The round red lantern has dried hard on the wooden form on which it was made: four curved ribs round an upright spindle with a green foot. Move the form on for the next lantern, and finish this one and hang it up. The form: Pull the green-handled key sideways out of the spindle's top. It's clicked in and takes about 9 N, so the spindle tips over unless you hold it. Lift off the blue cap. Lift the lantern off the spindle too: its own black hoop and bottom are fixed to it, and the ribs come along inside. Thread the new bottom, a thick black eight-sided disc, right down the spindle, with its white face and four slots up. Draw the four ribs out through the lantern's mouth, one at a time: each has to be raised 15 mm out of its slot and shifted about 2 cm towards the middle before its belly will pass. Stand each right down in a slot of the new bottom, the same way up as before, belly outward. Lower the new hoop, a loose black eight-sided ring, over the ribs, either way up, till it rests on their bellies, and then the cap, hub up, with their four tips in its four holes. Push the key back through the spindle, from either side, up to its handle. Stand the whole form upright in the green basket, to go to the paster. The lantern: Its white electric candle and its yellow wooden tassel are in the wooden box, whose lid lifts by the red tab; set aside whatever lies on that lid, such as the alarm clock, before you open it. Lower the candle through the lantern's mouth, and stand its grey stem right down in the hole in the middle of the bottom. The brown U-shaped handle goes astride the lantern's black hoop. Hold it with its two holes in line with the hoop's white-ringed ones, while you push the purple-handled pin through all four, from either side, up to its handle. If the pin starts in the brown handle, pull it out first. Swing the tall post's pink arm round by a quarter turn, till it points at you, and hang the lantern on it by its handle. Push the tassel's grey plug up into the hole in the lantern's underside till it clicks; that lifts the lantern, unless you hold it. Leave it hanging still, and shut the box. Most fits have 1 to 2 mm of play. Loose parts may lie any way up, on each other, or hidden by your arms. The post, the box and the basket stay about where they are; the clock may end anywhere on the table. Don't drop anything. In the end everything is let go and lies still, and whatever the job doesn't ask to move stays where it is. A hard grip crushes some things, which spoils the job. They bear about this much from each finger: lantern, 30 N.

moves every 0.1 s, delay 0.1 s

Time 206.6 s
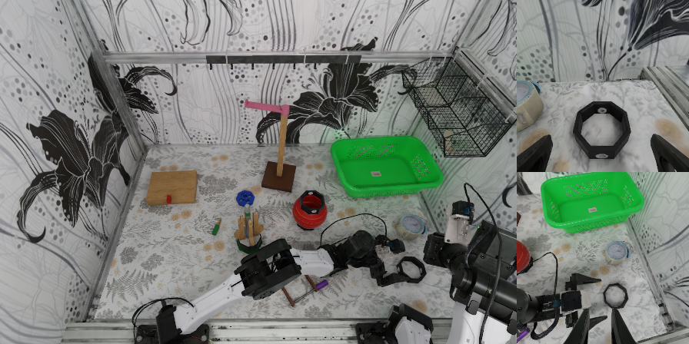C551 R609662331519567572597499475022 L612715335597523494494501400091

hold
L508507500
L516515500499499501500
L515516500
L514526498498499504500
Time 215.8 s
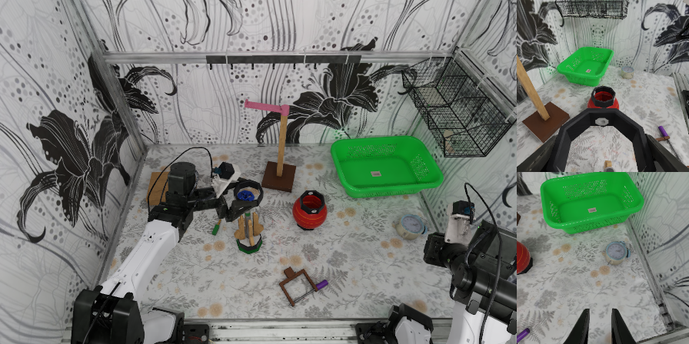C551 R609662331519567572597500475022 L495661363591525533534499406075

L496504489503502498490
L496502489504502498490
L496497490504502498490
L497495490504502498490
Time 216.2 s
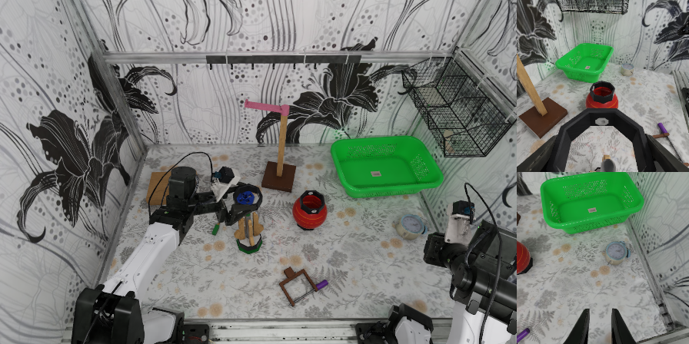C551 R609662331519567572597500475023 L495664363591525533534498406075

L497494490504503498490
L498494490504503498490
L498495489503503498490
L498495490503503498490
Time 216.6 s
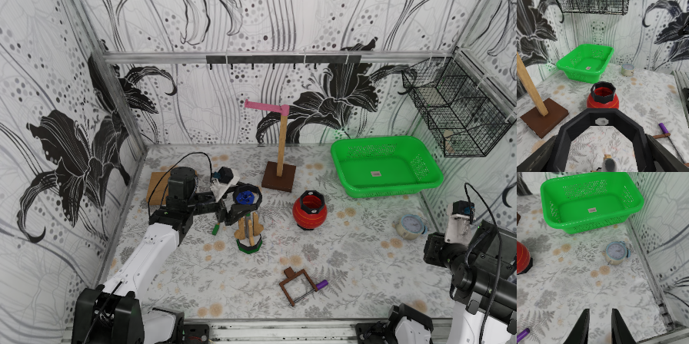C551 R609662331519567572597500475023 L495664363591524533534499406075

L498495491502502499490
L499496495
L500499497
L500502499
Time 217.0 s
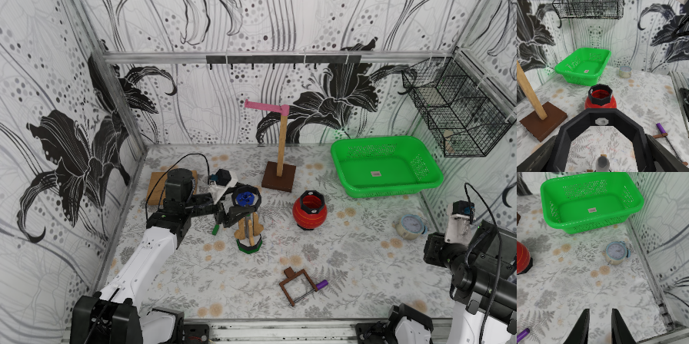C551 R609662331519567572597500475023 L494662361592522532532501405075

L500502500
L500502500
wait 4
L500510501502501500490
L501517501504503499490
L501527502504504499490
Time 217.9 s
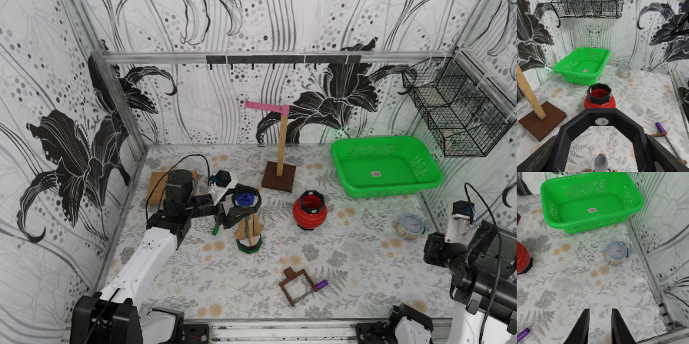C551 R609662331519567572597500475023 L494664360592523531532501405075

L502529504504504499490
L502527505504503499490
L502523504504502499490
L502520503504502499490
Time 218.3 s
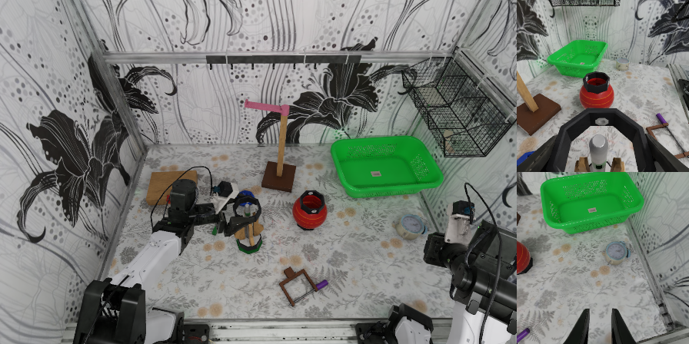C551 R609662331519567572597500475023 L494675360593523529530500404075

L502519503504502498490
L502516502504502499490
L502514502504501499490
L503512502504501499490
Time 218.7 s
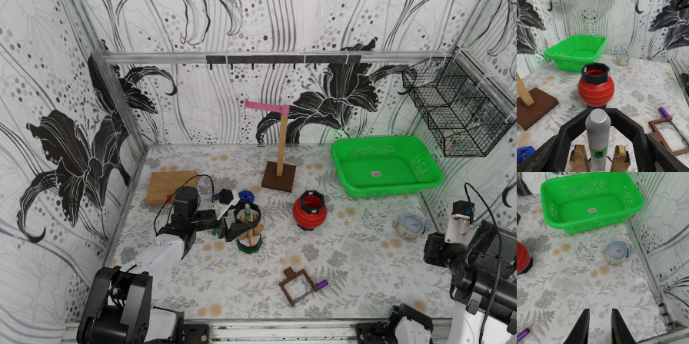C551 R609662331519567572597500475023 L494683360593523528529500404075

L503514503504501499490
L502520503503501499490
L502521503
L502516503503501499490
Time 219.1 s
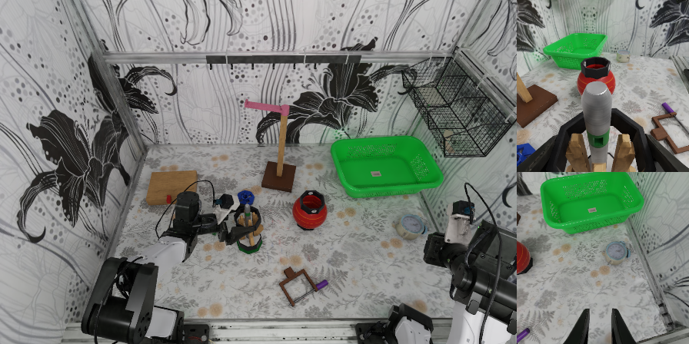C551 R609662331519567572597500475023 L494689360593523528529501404075

L502512503503501499490
L502509503503501499490
L502510502
L502510501
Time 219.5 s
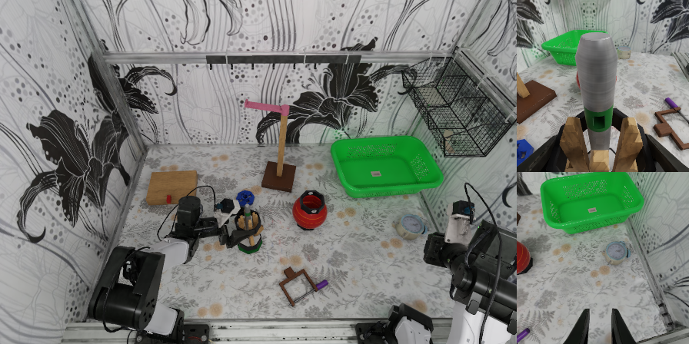C551 R609662331519567572597500475023 L494694360593523528529501404075

L502506501
L502505501
L502507500
L502510500499501499490
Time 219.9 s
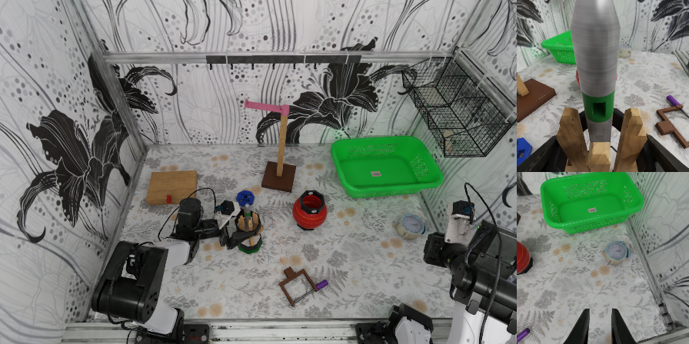C551 R609662331519567572597500475023 L494696360593522528529502404075

L502510500
L502506500
L502503500
L502501500
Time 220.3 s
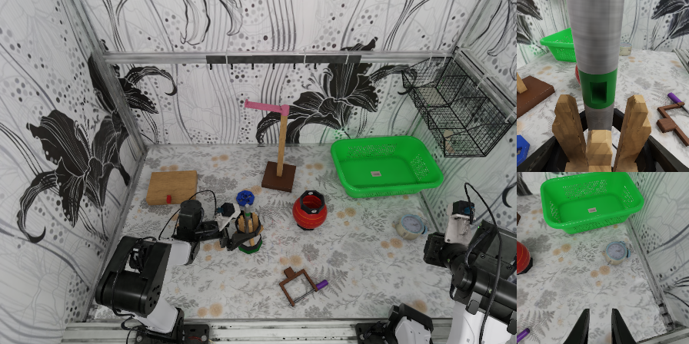C551 R609662331519567572597500475023 L494698360593522528529502404075

L501502500
L501502500
L502502499
L502502499
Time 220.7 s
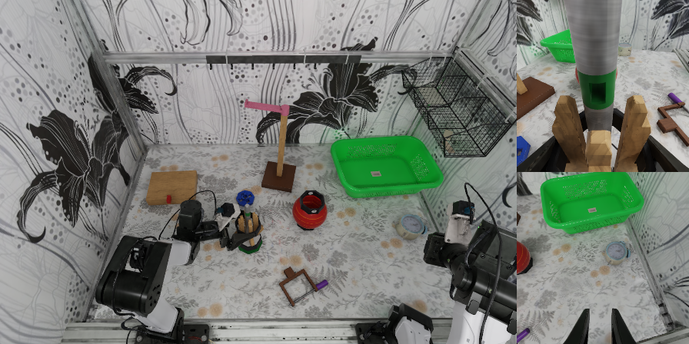C551 R609662331519567572597500475023 L494698361593522528528502404075

hold
hold
hold
hold
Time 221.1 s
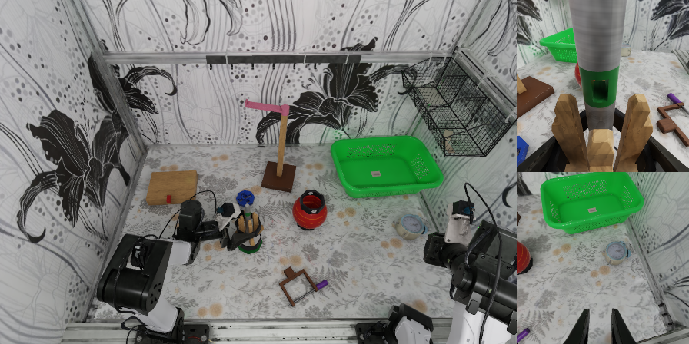C551 R609662331519567572597500475023 L494698361594522528528501404075

L500500500500500500517
L500500500500499501517
L500501500500499501512
hold
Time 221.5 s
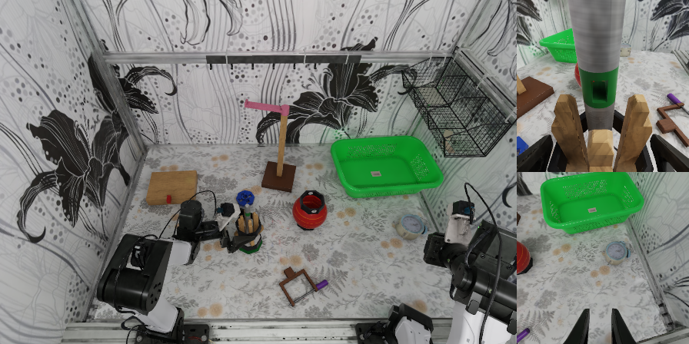C551 R609662331519567572597500475023 L494698361594521528528501404090

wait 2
L491500496499500501500
L483500491498501501500
L474498486497502501500
L469497483497503500500
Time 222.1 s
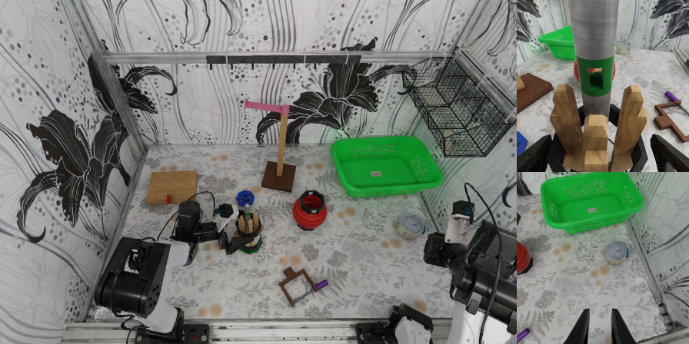C551 R609662331519567572597500475023 L491698359593523528529500404091

L465495486497502501500
L463493492497501503500
L471491496498501502500
L481493510498499505494
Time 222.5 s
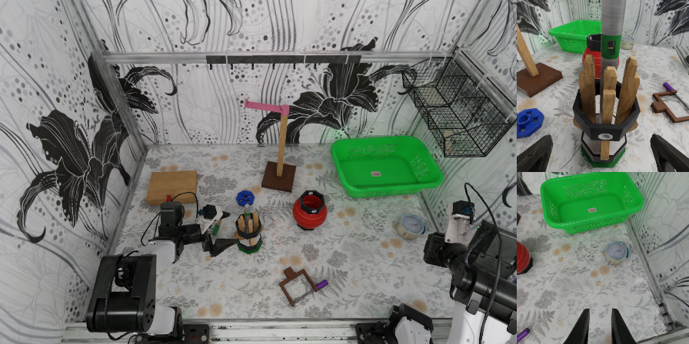C551 R609662331519567572597500475023 L480697358591526531532499405091

L489501520496498507494
L490504533495495510500
L490506533496494510500
L490509535496493511500
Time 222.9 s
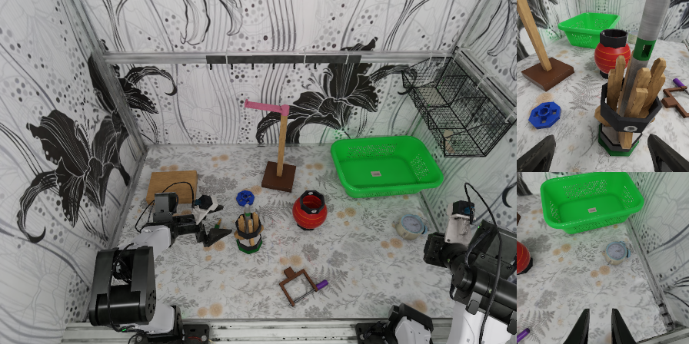C551 R609662331519567572597500475023 L476696365589533533535499406085

L490510538495492511500
L490511546495491512500
L493508536496493510500
L496511535496493509500
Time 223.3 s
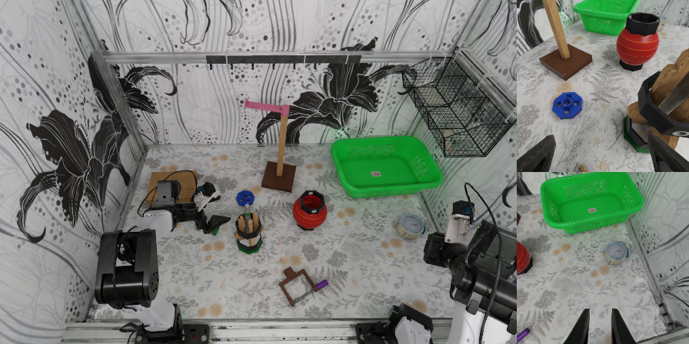C551 R609662331519567572597500475023 L473699377582543537541500409085

L498515536495492509500
L500518543495492510500
L499513534496493507500
L502514530498494506500
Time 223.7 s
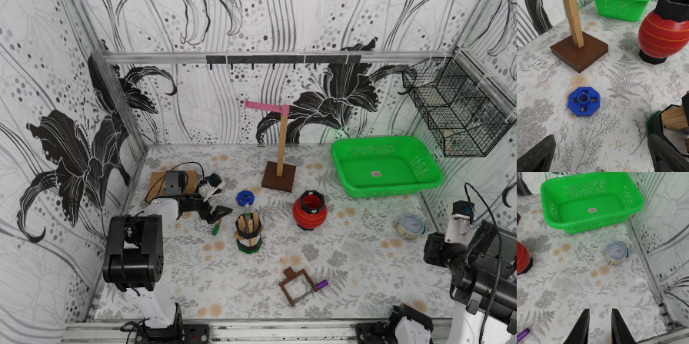C551 R609662331519567572597500475023 L473704387576552540546501411085

L505517526498495504500
L508518528499496504500
L508516527500496503500
L505509524501496503500
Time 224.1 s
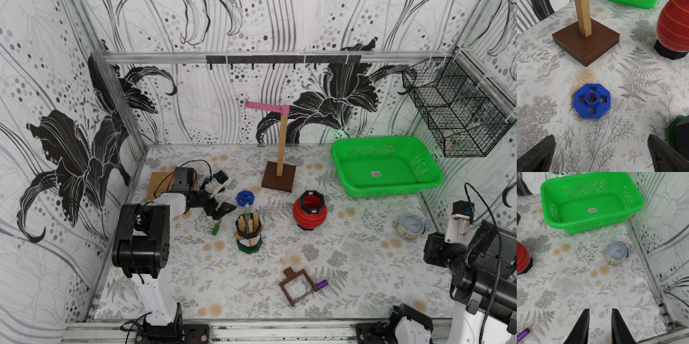C551 R609662331519567572597500475023 L476711393572557539549499413085

L505505521502497502500
L505504518502498501500
L505504515
L505505513
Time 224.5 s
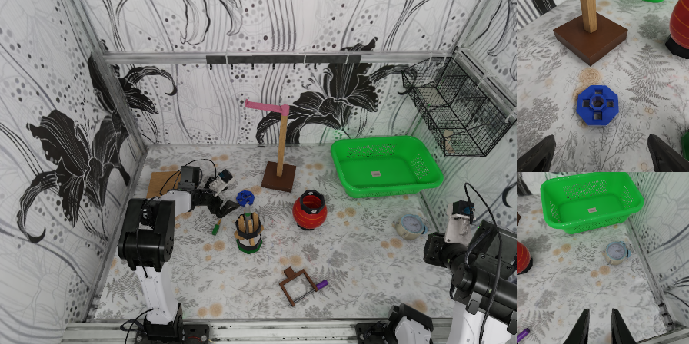C551 R609662331519567572597500475023 L478714396570559540550500413085

L505504513
L505504513
L505503513
L503501512
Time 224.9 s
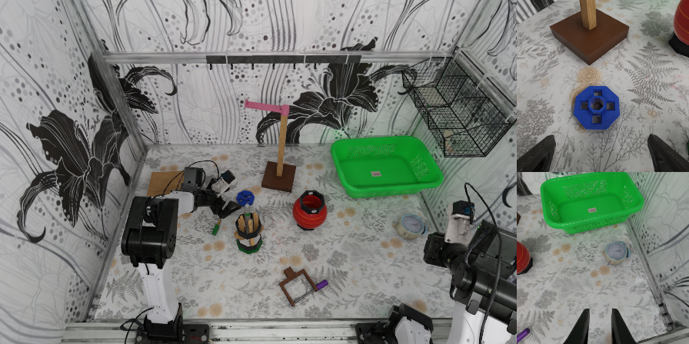C551 R609662331519567572597500475023 L479716397570560540550499413085

L501499511
L500498511
L500498510
L500498510
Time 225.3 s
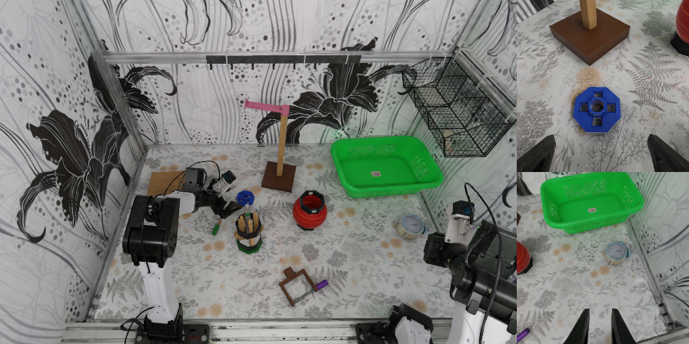C551 R609662331519567572597500475023 L480717398570559540550500414085

L500498510
L500498508
L500499504
hold
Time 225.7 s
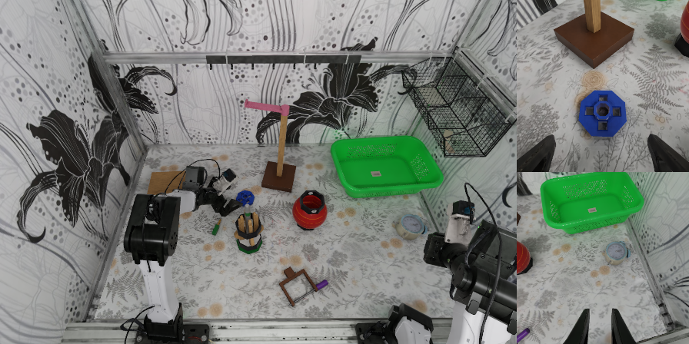C551 R609662331519567572597500475023 L480716400569559542551501414085

hold
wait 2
L506507505
L512513509
L517518511
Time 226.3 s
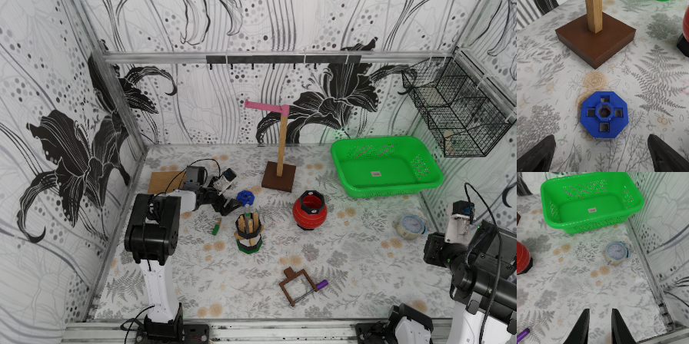C551 R609662331519567572597500475023 L480717401569559542551501414085

L516517509
L513512508
L509507508
L507505507
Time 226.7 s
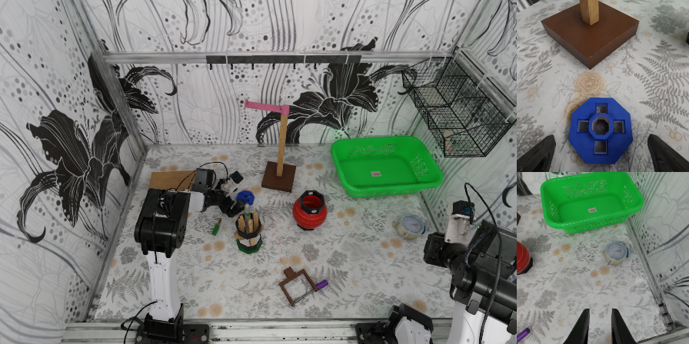C551 R609662331519567572597500475023 L485724403570559540550500414085

L506505506
L506505505
L506506504
L506506504
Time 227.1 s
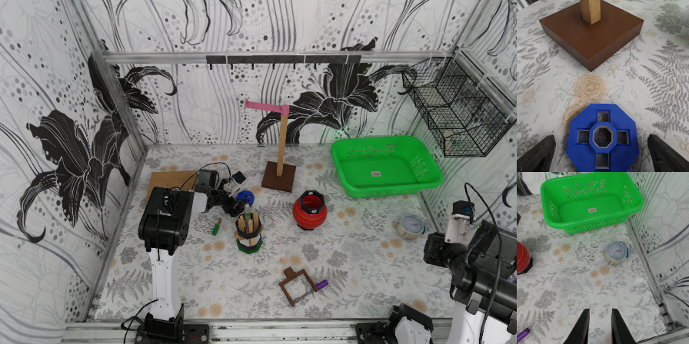C551 R609662331519567572597500475023 L487726404569559541551501414085

L505505503501501500500
L503503502
L501500502
hold
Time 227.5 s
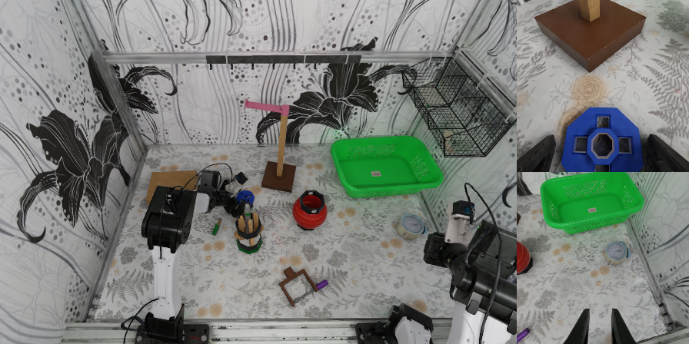C551 R609662331519567572597500475023 L489728405569559541551501414085

hold
hold
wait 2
L500501499500500500495
L500501499500500500495
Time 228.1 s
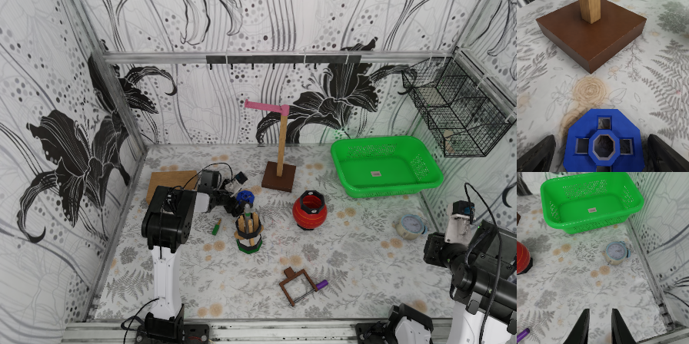C551 R609662331519567572597500475023 L489727405570559541551501414084

L500501499500500500490
L500501499499500500490
L500501499499500500490
L500501499499500500490
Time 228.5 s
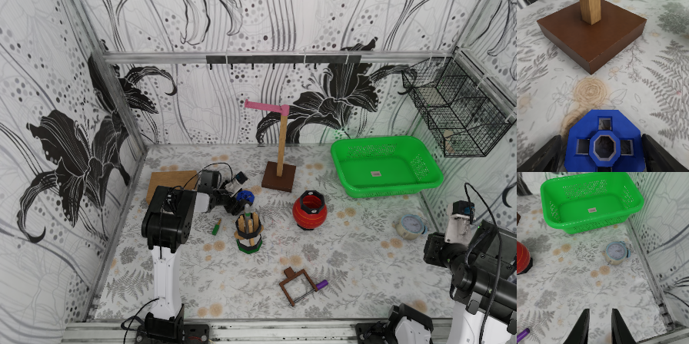C551 R609662331519567572597500475023 L489727406570558542551501414071

L500501498499500500490
L500501499499500500490
L500501499499500500495
L500501499499500500495
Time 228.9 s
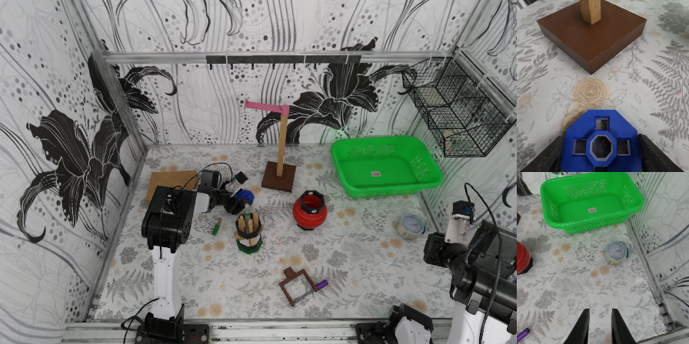C551 R609662331519567572597500475023 L489727406570558542551501414066

L500492496497500500495
L499483493495500500505
L502464491495502501500
L504444489495503501500
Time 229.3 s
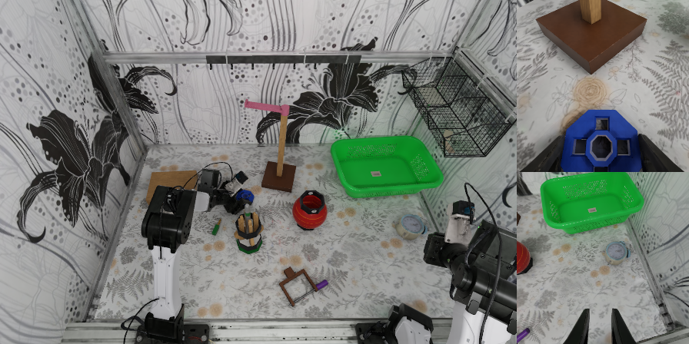C551 R609662331519567572597500475023 L489727405569560540551499414066

L508424490498505500500
L511411489501506499500
L510412482501506499500
L509418473500506499500
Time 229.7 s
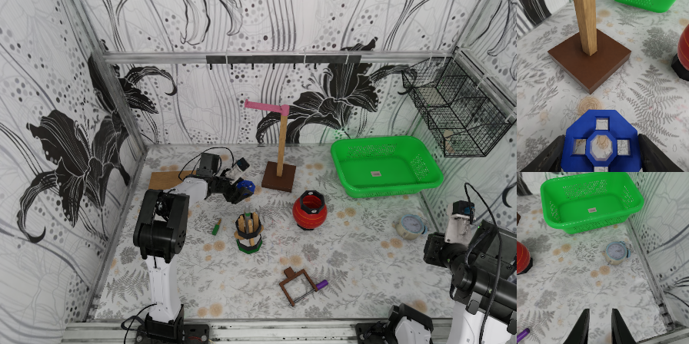C551 R609662331519567572597500475023 L491707405570561537548499412066

L507424465499507499500
L506425460499507499500
L504427453499507498500
L504429447500508498500
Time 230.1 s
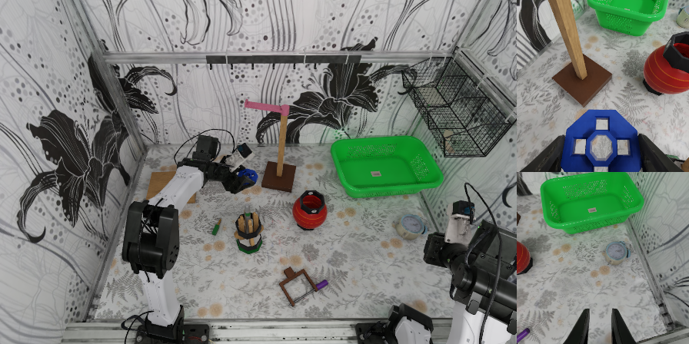C551 R609662331519567572597500475023 L493685399571561535544500410066

L503437438500509498500
L503444433501509498500
L502458433500509498500
L501470438500508498500
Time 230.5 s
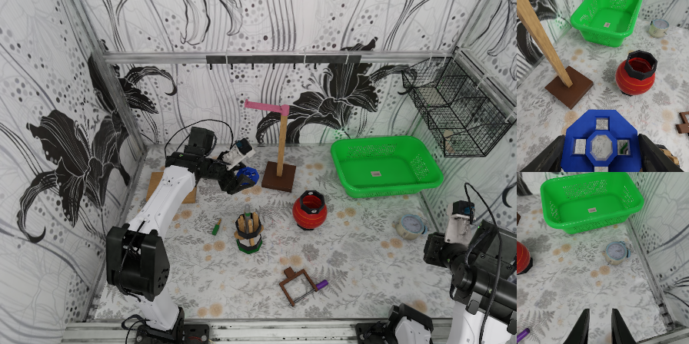C551 R609662331519567572597500475023 L494665381574560531537502407066

L500484444499508498500
L500493457497506499500
L500500465498505499500
L500503470500505498500
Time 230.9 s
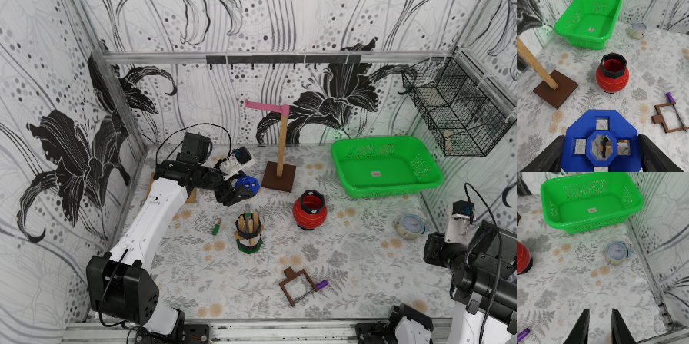C551 R609662331519567572597500475023 L494661370575560527533502405066

L499505471500504498500
L500501476502504497500
L502498483503503497500
L502499488503503497500
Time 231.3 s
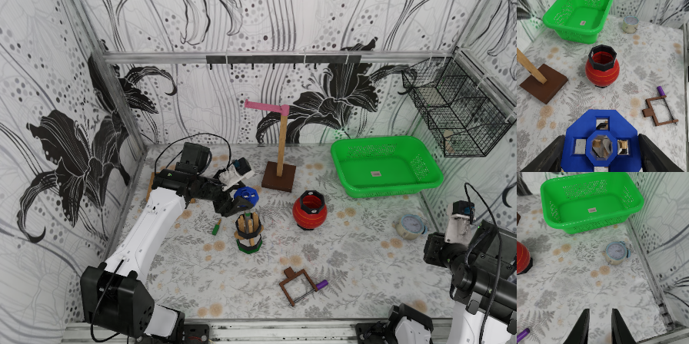C551 R609662331519567572597500475023 L493665363575561524531499405066

L502500492503503497500
L502500493503502497500
L502500493503502497500
L502499493503502497500
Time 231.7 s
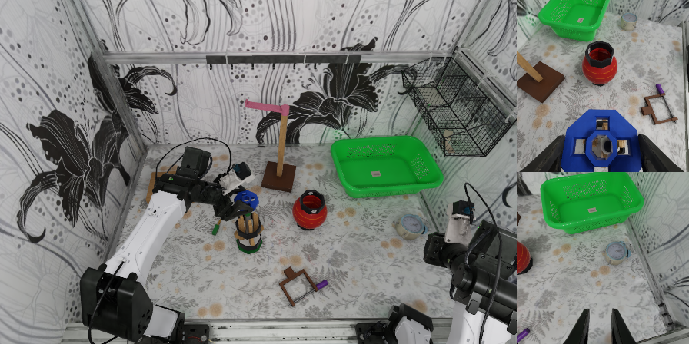C551 R609662331519567572597500475023 L493668362576561523530499405066

L502496493503502497500
L501496493503502497500
L501496493502502498500
L501496493
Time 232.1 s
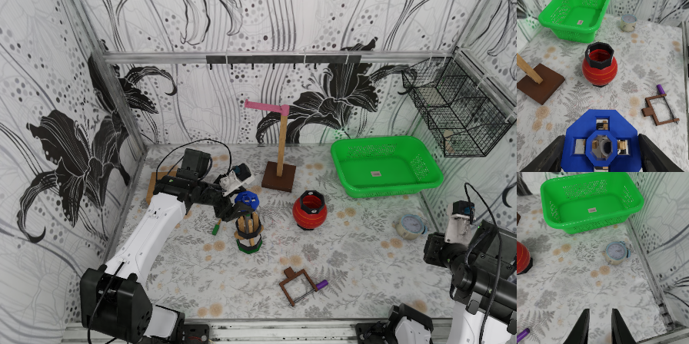C551 R609662331519567572597500475023 L494668362576560523529500404066

L500496493
L500496493
L500496494
L501496495
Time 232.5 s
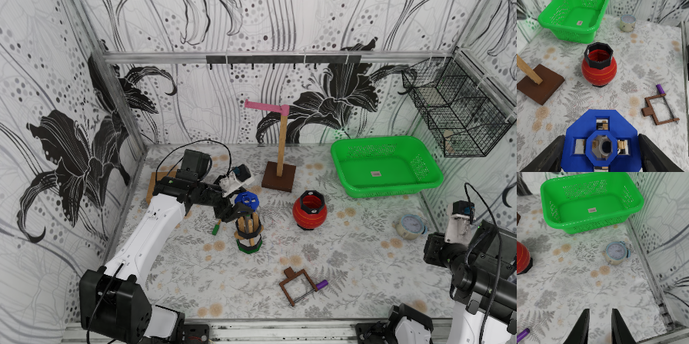C551 R609662331519567572597500475023 L494668361577560523529500404066

L501496497
L501498498
hold
hold
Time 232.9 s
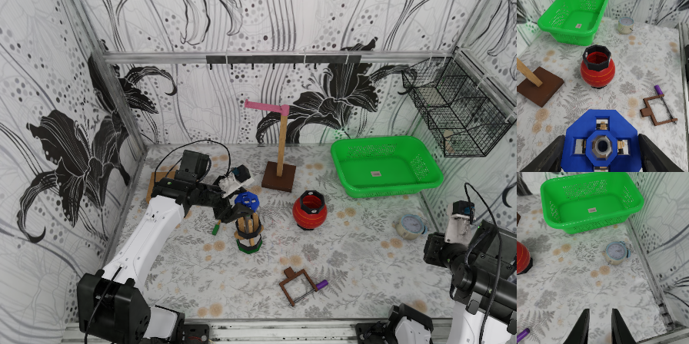C551 R609662331519567572597500475023 L494667361578559523528501404066

hold
L500502501500499499500
L500503501
L500503502
L500502503
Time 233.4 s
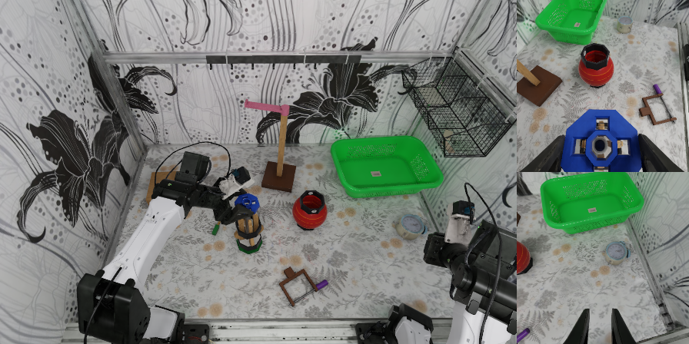C551 R609662331519567572597500475023 L494669360578559522528500404066

L500502503502499498500
L500504503
L500504503
L500506502
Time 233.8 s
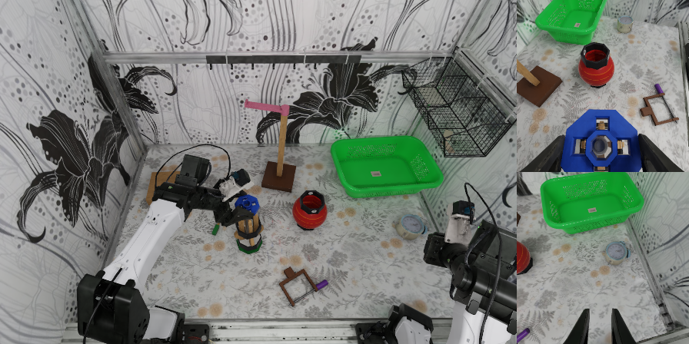C551 R609662331519567572597500475023 L494670360578558523528501404066

L500504502
L499502501
L499500501
hold
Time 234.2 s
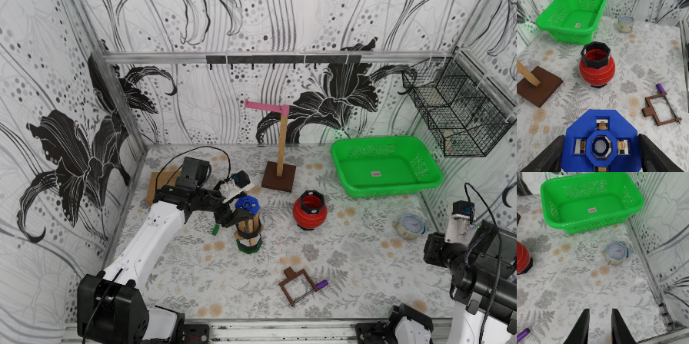C551 R609662331519567572597500475023 L494671360578558524528502404066

L500506502
L501512504500499499500
L500519504
L500521503
L501513503
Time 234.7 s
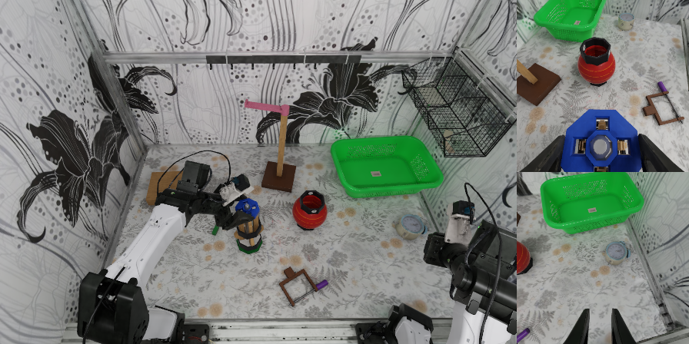C551 R609662331519567572597500475023 L494676360578558523528501404066

L501510504
L501508503
L500510503
L500510502
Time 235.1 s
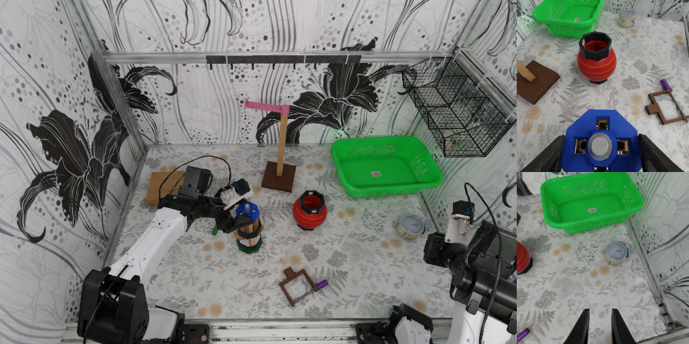C551 R609662331519567572597500475023 L494680360579557524528502404066

L501509503
L501509503
L501508502
L500509502498499501500
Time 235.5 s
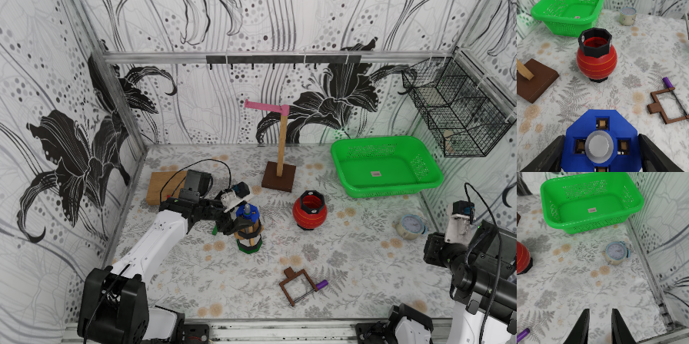C551 R609662331519567572597500475023 L494683360579557524528503404066

L500510501
L500510501
L500510501
L500508502
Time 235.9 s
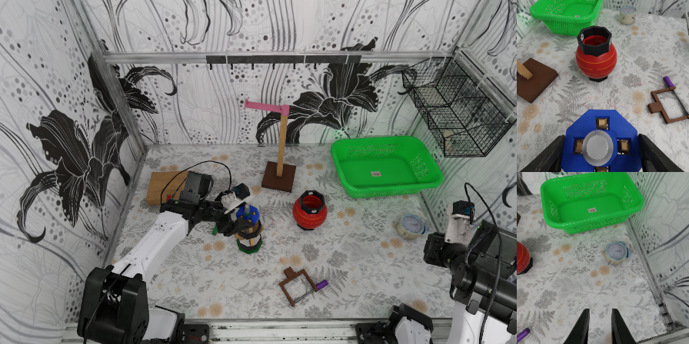C551 R609662331519567572597500475023 L494684360579557524528503404066

L500507502
L500506501
L500506501
L500507501
L499506501
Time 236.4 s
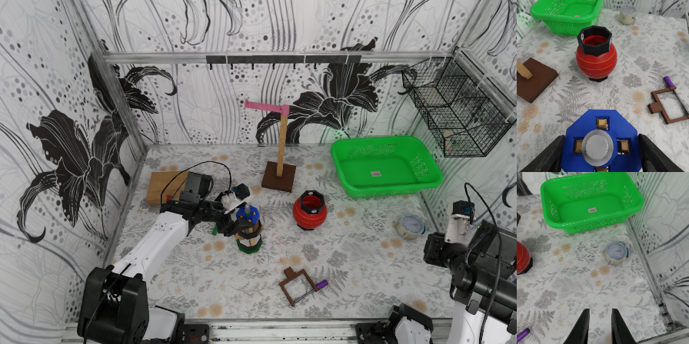C551 R609662331519567572597500475023 L494684360579556524528503404066

L499506501
L499505501
L499503501
L499502501
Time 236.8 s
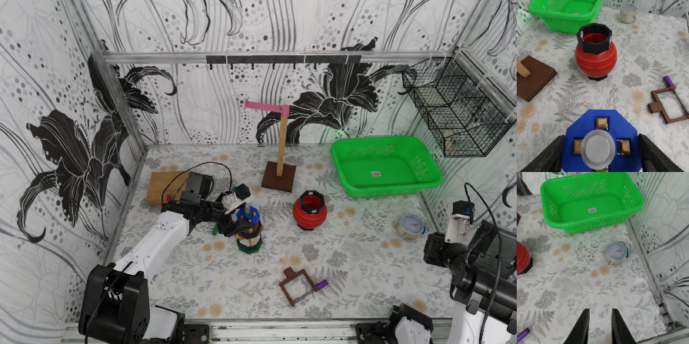C551 R609662331519567572597500475023 L494685360579557524528501404066

L499502501
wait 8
R494500503503500501509 L499501500499500500519
R488500506506501503509 L499501500499500500519
R475500510509497504505 L500500499500500500513
